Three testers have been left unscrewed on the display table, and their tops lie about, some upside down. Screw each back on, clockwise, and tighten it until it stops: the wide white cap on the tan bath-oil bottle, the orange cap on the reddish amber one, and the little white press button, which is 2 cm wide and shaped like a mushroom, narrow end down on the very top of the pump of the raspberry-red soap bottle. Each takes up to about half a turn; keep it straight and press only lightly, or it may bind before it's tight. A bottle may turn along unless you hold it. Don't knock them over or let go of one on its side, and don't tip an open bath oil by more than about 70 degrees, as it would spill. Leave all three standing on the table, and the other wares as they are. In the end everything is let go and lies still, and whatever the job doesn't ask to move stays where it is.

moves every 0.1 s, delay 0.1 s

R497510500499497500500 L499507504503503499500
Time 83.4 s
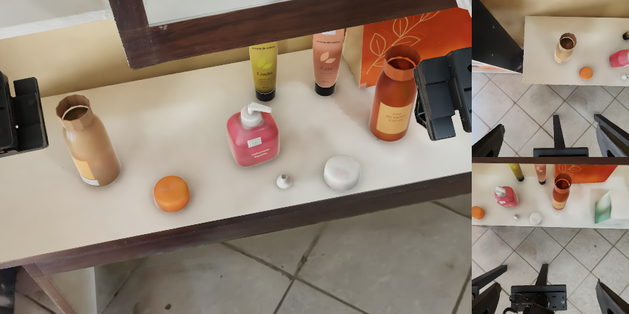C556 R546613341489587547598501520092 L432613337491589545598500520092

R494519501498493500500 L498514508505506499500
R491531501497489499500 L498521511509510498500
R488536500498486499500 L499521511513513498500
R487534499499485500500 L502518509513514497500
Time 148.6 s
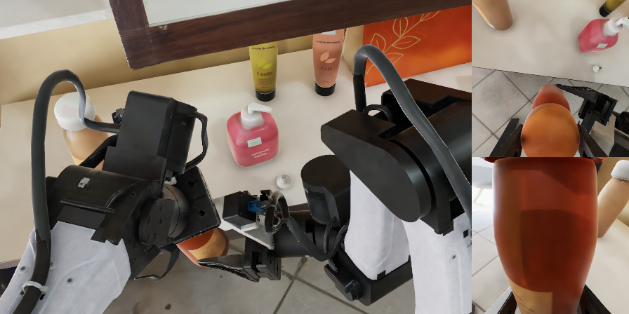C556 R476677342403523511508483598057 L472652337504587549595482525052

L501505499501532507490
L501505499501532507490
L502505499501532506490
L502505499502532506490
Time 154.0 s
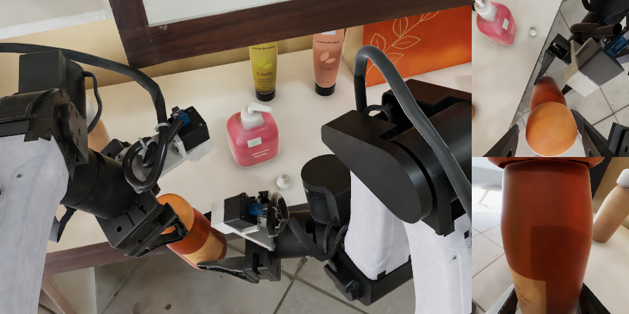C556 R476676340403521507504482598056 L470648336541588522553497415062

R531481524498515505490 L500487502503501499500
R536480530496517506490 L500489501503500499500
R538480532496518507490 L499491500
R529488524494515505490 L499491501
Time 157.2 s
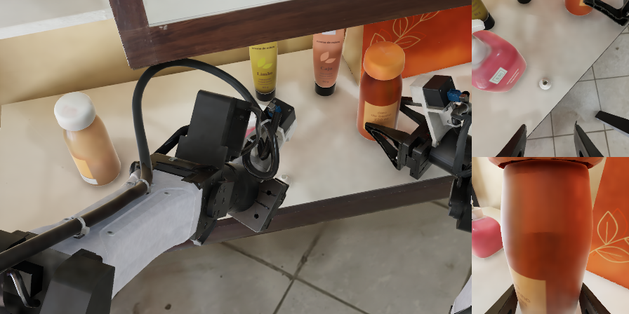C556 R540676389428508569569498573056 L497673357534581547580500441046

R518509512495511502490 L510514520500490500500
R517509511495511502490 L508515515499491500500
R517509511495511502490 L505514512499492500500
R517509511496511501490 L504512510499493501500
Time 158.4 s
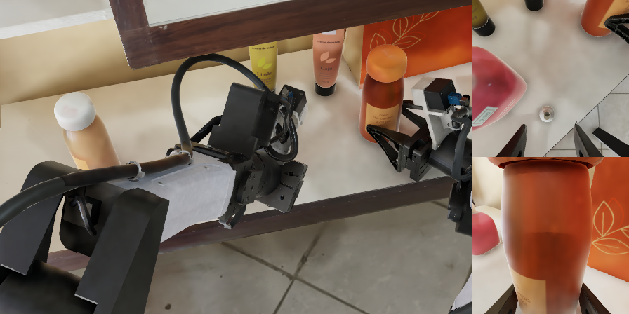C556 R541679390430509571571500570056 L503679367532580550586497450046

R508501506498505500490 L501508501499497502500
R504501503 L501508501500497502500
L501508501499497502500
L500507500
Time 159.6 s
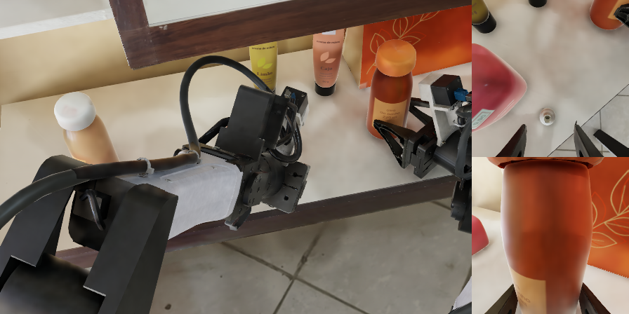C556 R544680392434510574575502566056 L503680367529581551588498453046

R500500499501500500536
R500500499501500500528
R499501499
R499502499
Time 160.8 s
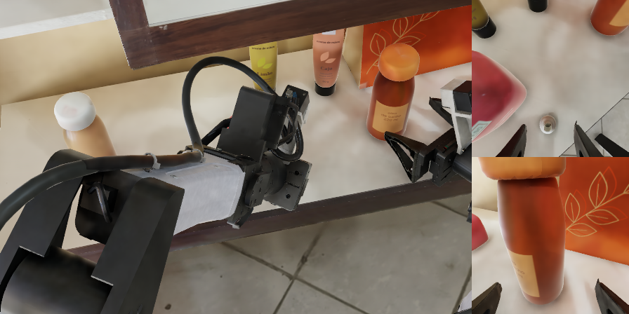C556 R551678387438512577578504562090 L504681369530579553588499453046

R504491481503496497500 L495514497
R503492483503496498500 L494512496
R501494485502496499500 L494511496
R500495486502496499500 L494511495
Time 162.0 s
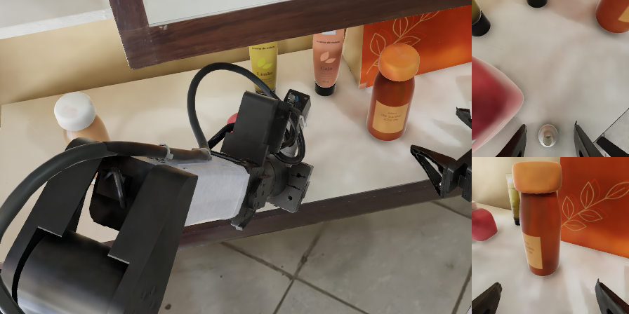C556 R558675379438514577578501563090 L505685370530579553588499453046

R494498494501497501500 L494509493
R495498494501497501500 L495505496
R496498495 L497503499
R497498497 L497501500
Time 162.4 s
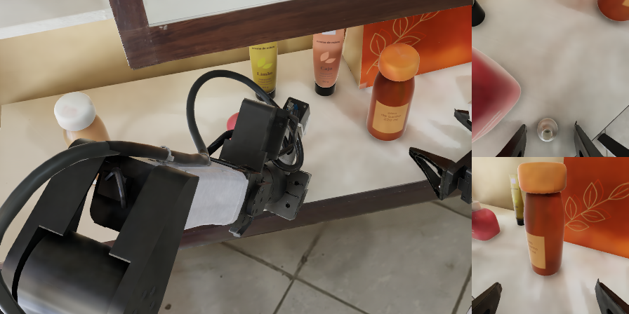C556 R557675378437513576577501564090 L504687369529580552588499452046

R498499498 L498501500
L498500500
hold
hold
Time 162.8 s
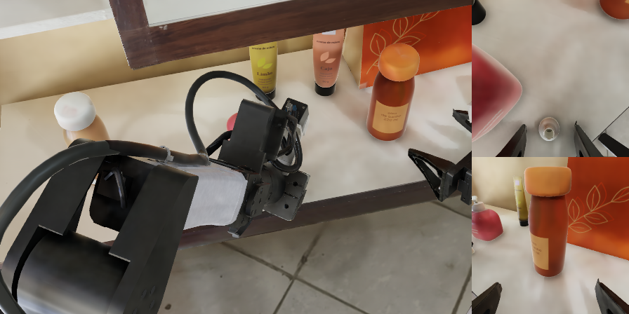C556 R556674378436513575576501565090 L503687369529580552588500452046

L500497501
L500495502
L500495502
L500495502
L501495502
L501495502
L501495502
L501495502
L501494503
L501495503
L501495503
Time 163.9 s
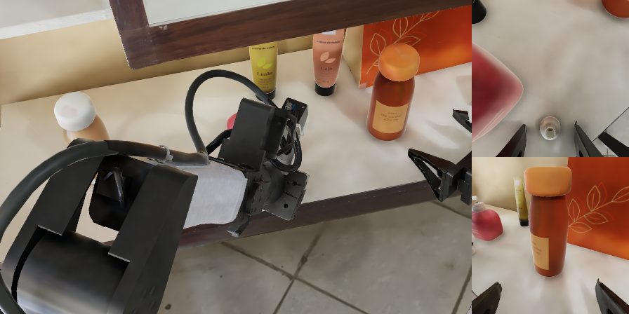C556 R556674378436513575576501565090 L503687369528581551588500452046

L501495503
L501495503
L501495503
L501495503
L502495503
L502496502
L501497501
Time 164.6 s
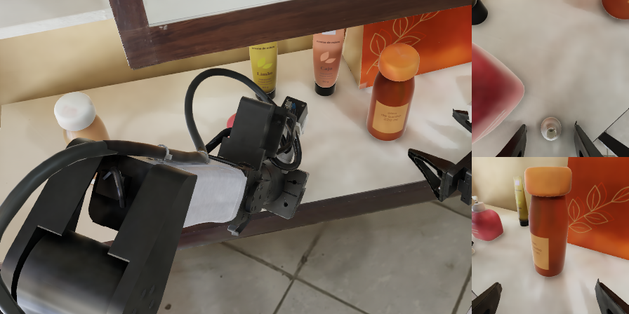C556 R556674378436513575576501565090 L503687369528581552588500452046

L501497501
L501498501
hold
hold
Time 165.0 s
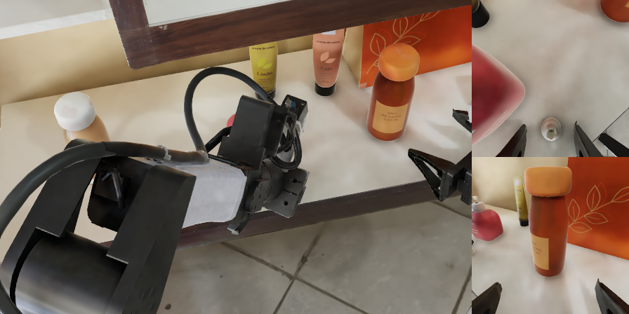C556 R556674378436513575576501565090 L503686369528581552588500452046

hold
L501500500501500499460
L500500500501500500460
L500500500500500500477
L499508496498500501491
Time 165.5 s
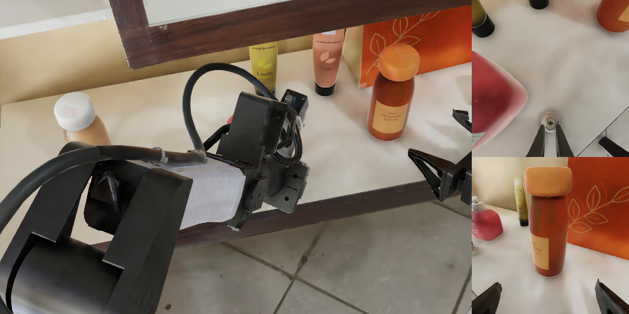C556 R556674378436513575576501565090 L504684370530579554588500452009

L499508496498500501491
L499508496498500501491
R495493497500498501460 L499502496
R489485494501496503460 L499496496
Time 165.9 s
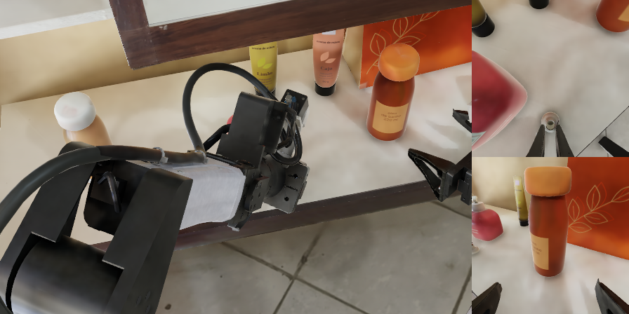C556 R556674378436513575576501565081 L504684370529579554588500452009

R480471489503493504475 L492486488495501495491
R472462483503489507494 L486475481493502490491
R467459482503487507500 L481470476492502484491
R467461482502486508500 L483470471492503481491
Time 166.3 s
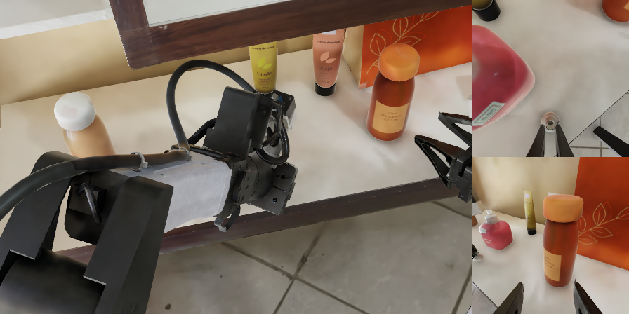C556 R552665374433509573574500568046 L499681367531582548589494454009

R471470484500488507500 L488479469492505482491
R472473484498489507500 L490482466492506482491
R472472484498489507500 L489482463492506481491
R473472485499490506500 L489481463493506481491
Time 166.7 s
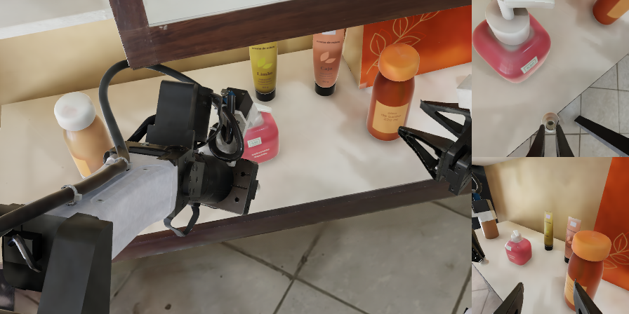C556 R544654370426503567567500574046 L490674359543581540587475458009

R470470483497489507500 L490470458495505479491
R466466481495489508500 L491461451495504478491
R463462479496489508500 L494449449497502477491
R463461479496489508500 L499444451499502478491
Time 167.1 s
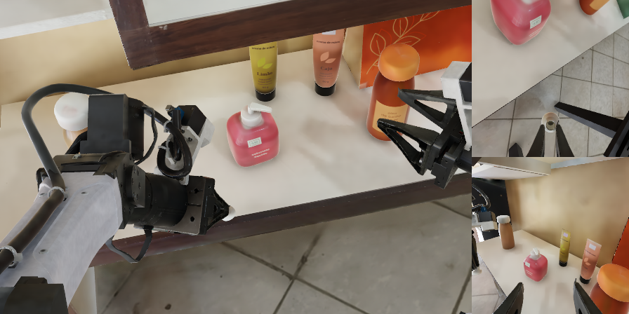C556 R534642365419498559559498581046 L482665345556577532582455464009

R464464479494490510500 L504439456500501479491
R465464480494491511500 L506433464502500480491
R467464480494492512500 L508423479505498482491
R468463481495493513500 L509420487506498483491
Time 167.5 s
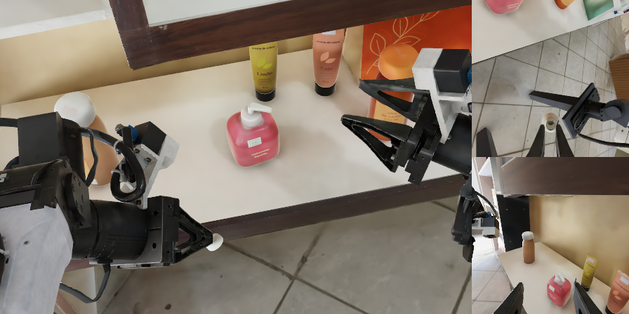C556 R522628357412492547548498588046 L480649328568568527573437475009

R470463479496493515500 L511418497505497484491
R471462478498493516500 L512419502503497484491
R473462478497493518500 L516420507500495484491
R474461478498493519500 L518423510497494483491
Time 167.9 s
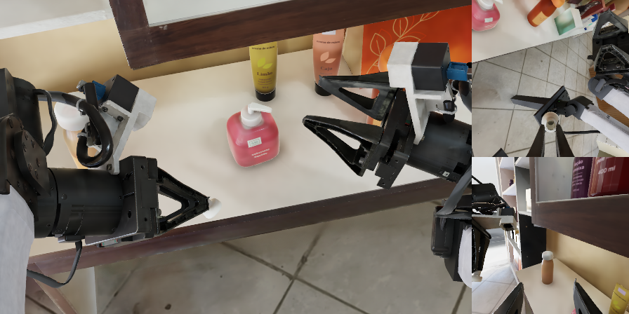C556 R510616348409481536537499593046 L482624326575558531566428476009

R476460478499493520500 L522430517493492480491
R479459478500493521500 L526436521490491478491
R485464483500495519500 L524453522488491478491
R489469488500496516500 L521466518486491479491
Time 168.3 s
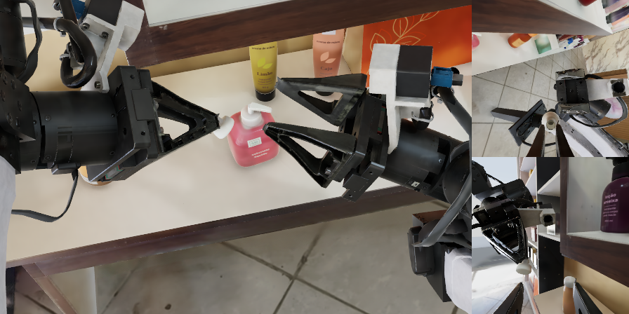C556 R501605337409465524525502597046 L487602333580547538557420479009

R495479496499499511500 L514481508487494484491
R499485501499501508500 L510490500489497489491
R501489504499501505500 L506494499493500493491
R500492504499500504500 L506495499497501495491
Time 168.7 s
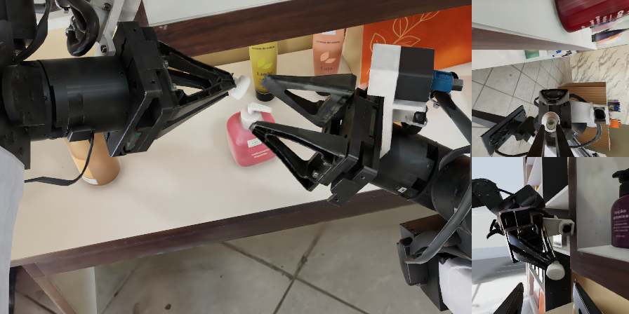C556 R499600335412457522523503597046 L491597336582541540547412492009

R499493502500500503500 L505495499499502497491
R499492502 L505496499500502497491
R499494502 L504496499
R500495502 L503497500
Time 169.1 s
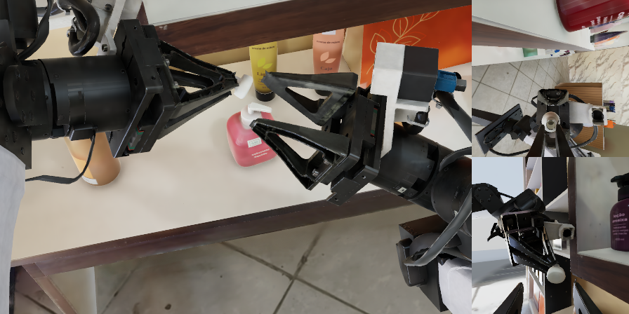C556 R499599334413455522523504597046 L491596336583539539545411494009

R499496502 L502498500
R499498501
hold
hold
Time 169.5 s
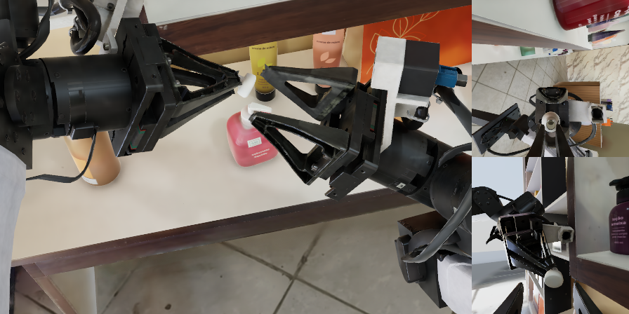C556 R499598335414454522523504597046 L492596336584538538544410494009

hold
R498501503499500499500
R497502505
R497503505
R496503505499501499500
R495500504
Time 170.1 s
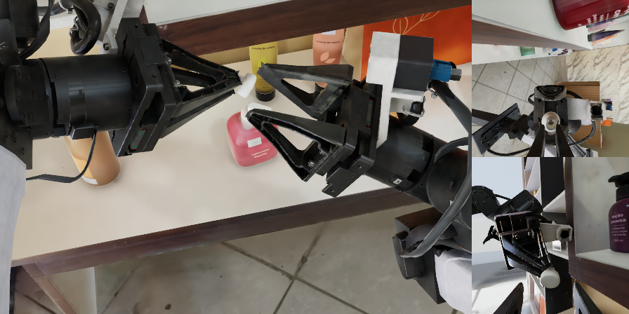C556 R498598336414455522522506597046 L492596336584538538543410494009

R495498503
R496497503502502499500
R497499503
hold
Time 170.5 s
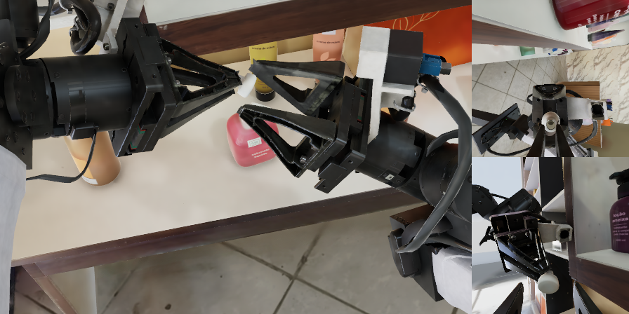C556 R496598337413455522522506597046 L492596336584538538543410494009

hold
hold
hold
hold
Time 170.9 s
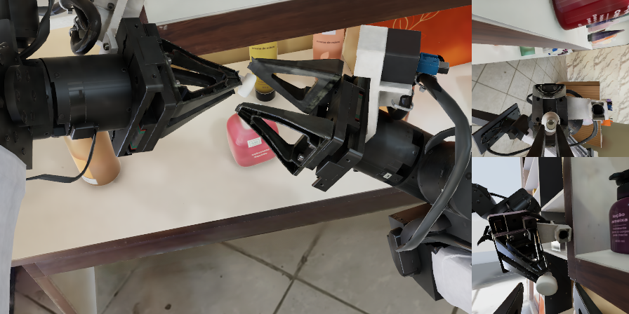C556 R496598337413455523523506597046 L492596336584538538543410494009

hold
hold
R500500499500500500460
R500500499500500500460
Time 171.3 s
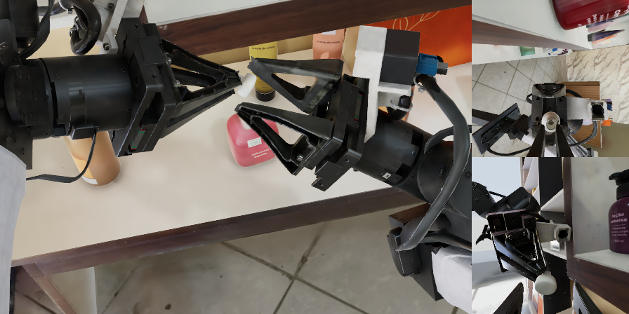C556 R496598338413456523523505597036 L492596336584538538544410494009

R500500500500500500476
R502500502499501501481
R502499501499501501481
R502499501499501501481
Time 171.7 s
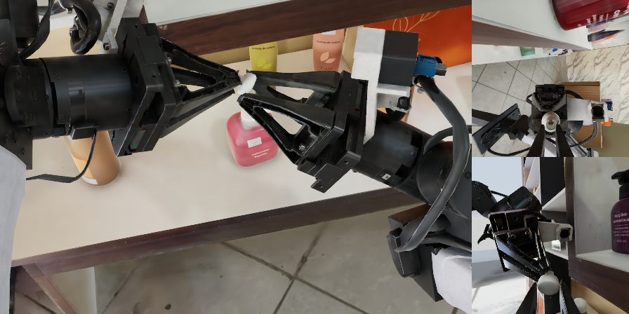C556 R496598337413456522523504597020 L492596336584538538544410494009

R501500502
R501501503
R501501502
R501500502
hold
R501501502
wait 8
L500501501501500501518
L500501501501500501518
L500501501501500501514
R497503495502497497490
R496505493502496496490
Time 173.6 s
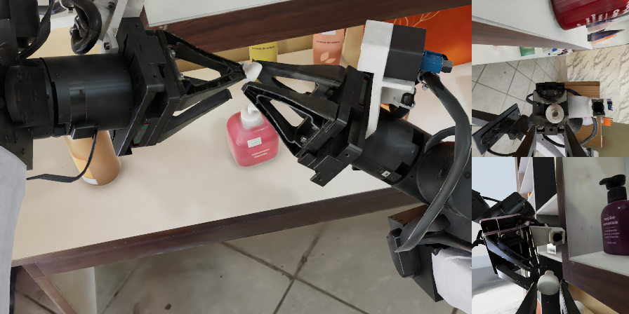C556 R497597339416453527526508596020 L492596336584538538544410493026

R496504493502496496490
R496504494502497497490 L496500495500500500500
R497503496501497497490 L492498490
R498502498 L488495484
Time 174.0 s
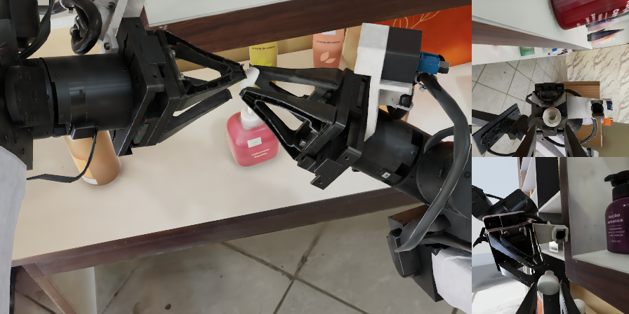C556 R496597338414455525524507597020 L492596335585538537543410494026

R499501498 L484491481503500500500
R500502501500501496490 L485503485508498505540
R500504504500503493490 L487516489512496510540
R501504504502504488490 L488531489512493514540
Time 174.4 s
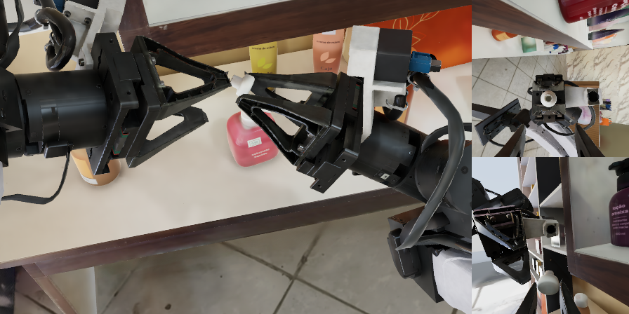C556 R495600338412460525523510597020 L488596331584539539544411494056

R502501503505505484490 L486542490509489516526
R504496501508504482490 L485548495507487518514
R505493499512504482490 L486551498505486518500
R506493499513503482490 L487553504503485518500
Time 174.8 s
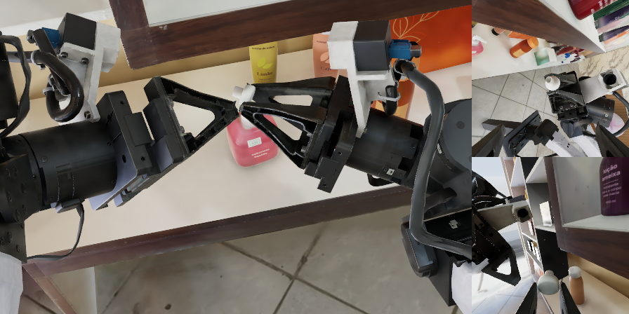C556 R496607341407481532529517594020 L485605329574542552558421481090

R506495500513502481490 L487555508502484518500
R507494500514502482490 L488556514501482517500
R508492500516501483490 L488556518501481516500
R506488500516501487490 L487547516499482513500
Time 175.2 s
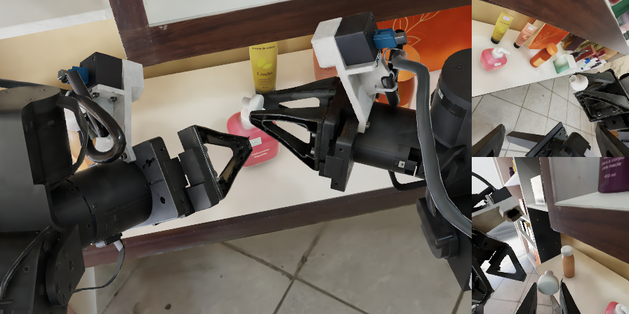C556 R498612342406502535535515593020 L486618332562546563572434478091

R507490501515501486490 L487546518500481513500
R509495503511501484490 L489545521502481514500
R509495506511502485490 L489543518501482513500
R511495508512502483490 L488544520501480515500
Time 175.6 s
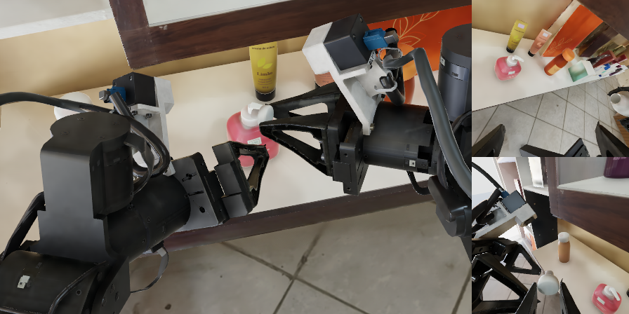C556 R500614341408517535537509593020 L488629338551547572580444481091

R513498508510502481490 L489545523503479516500
R512497510511502484490 L488541518502481514500
R515497511511501482490 L485545518501479516500
R518500509508501480490 L487542520504478517500
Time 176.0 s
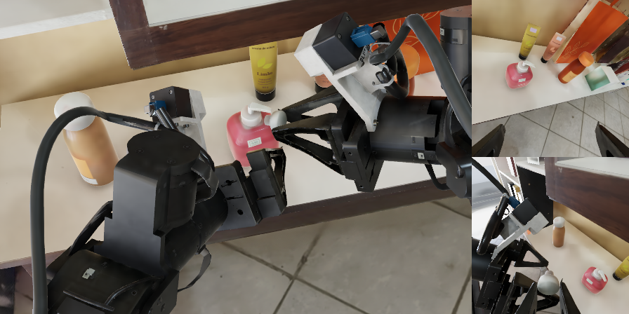C556 R503617341412533535539504592020 L492638345537547580588454486091

R515497510509501483490 L487539515503481515500
R517498511510500482490 L482543514503480517500
R521500509506500480490 L483541516506479517500
R519499510506500483490 L483540511503482516500
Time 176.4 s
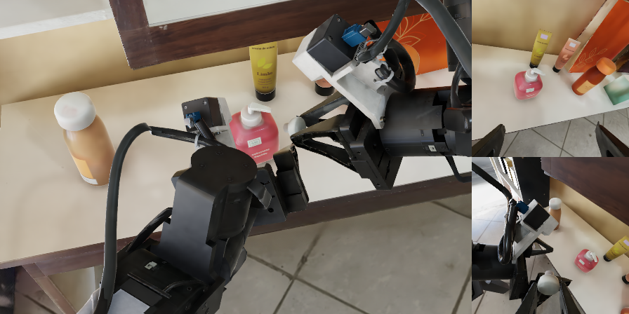C556 R508619341420549535540499592020 L495647353522542588593465494091

R521500511507499482490 L482544509502480519500
R525502508505499480490 L484538513506480520500
R520499508505499483490 L484534508503483519500
R518498509506499485490 L481531504501483519500
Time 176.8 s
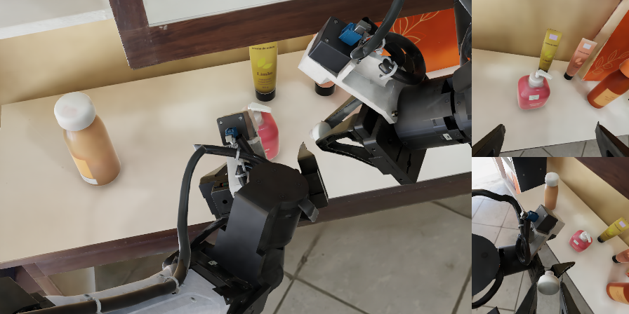C556 R514622341431564533539495592020 L497658359505537593597476504091

R518498508504499486490 L486521505503484516500
R519498507503500487490 L491521507504485516500
R517498508504500488490 L493513509505486514500
R514497507504499490490 L492506507504488511500
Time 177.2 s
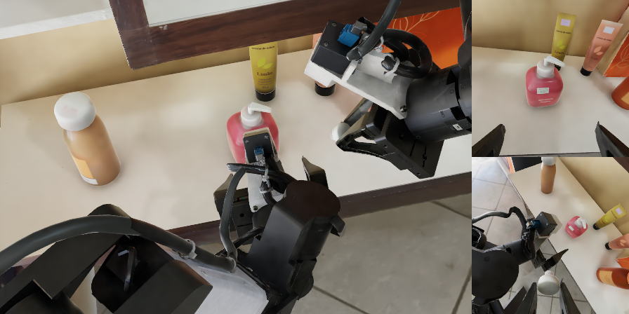C556 R519623342440573532538491592020 L498668361491534593598488514091

R512496506503499492490 L491504505503489510500
R510495506503499493490 L492503503504490508500
R509495505503500494490 L494504503503491508500
R508495505503500495490 L494505501502492508500
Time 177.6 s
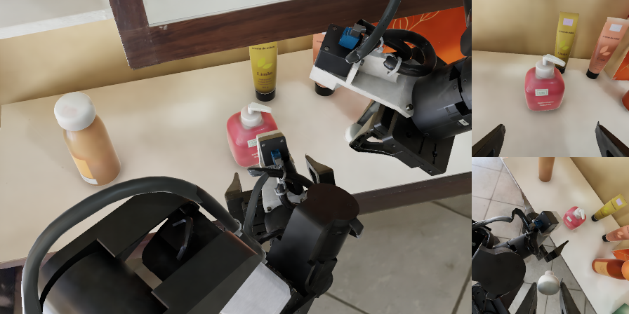C556 R522624342446578531536488593020 L499670363483530594598494520091

R508495505503500495490 L494503502502492507500
R508494505502500495490 L494503501502492507500
R507494505503500496490 L493503501502493506500
R505494505503500497490 L492501500502494505500
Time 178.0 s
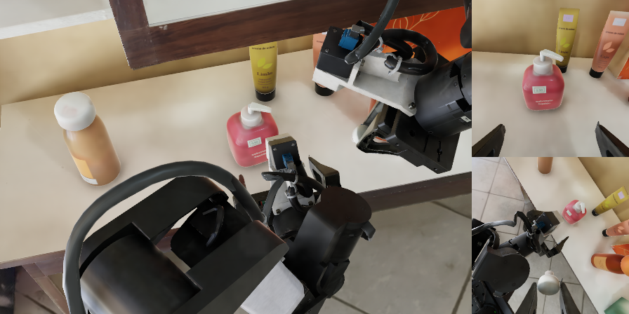C556 R524625342450581530535488593020 L500673364479528594597497523091

R503494504503500498490 L491499499501494505500
R502493504503500499490 L492498499501495505500
R502493504 L492498499501495504500
R501493504 L492499499500496504500
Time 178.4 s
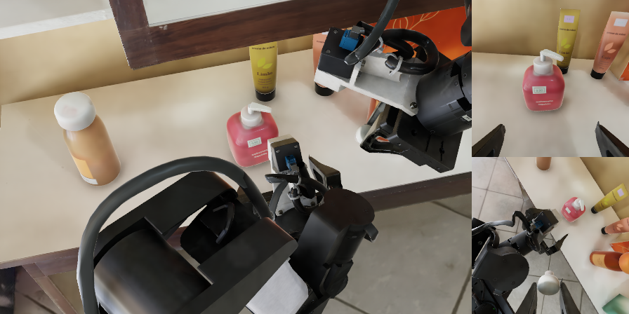C556 R525625343451582530535487593020 L500673364477526594597498524091

R501494503 L492499499500496504500
R501497502 L494499499500497503500
R501498501 L495499499500497502500
L497500499
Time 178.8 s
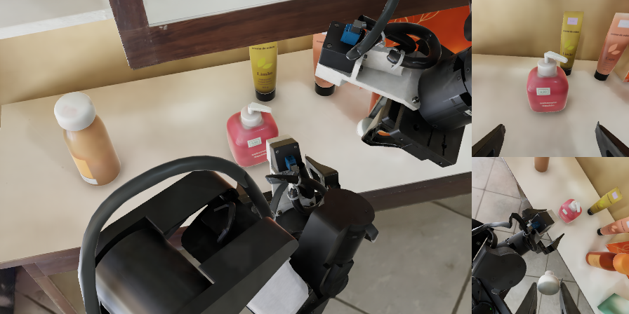C556 R525623343451581532535485592020 L499673364474525593596499527091

hold
hold
hold
hold
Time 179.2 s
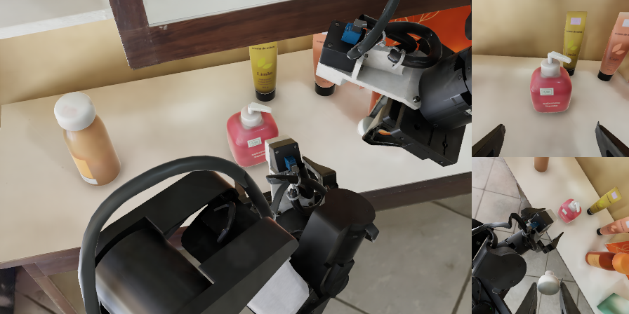C556 R525623343451581532535485592020 L498673364472525593596501528091

L497502507501501500500
L494504513502501501500
L491509524503502503500
L488513530503502504500
L491512523500502505500
